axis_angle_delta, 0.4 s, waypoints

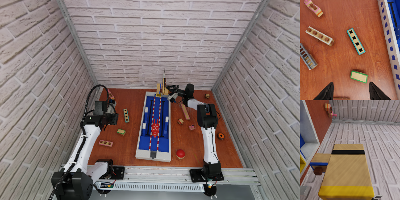R 585 -81 171, 34 94 2, -4 -1 100, 31. L 292 293 198, 59 -7 -81, -16 -99 -3, 53. Camera -118 50 890, 63 1 -78, 2 -100 1

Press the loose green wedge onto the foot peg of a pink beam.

right position: 0.4 -0.4 -2.2; rotation: -0.30 0.91 -0.30 1.7; gripper: 0.0
left position: 0.6 -0.9 1.5; rotation: -0.54 -0.79 -0.29 4.1; gripper: 5.3
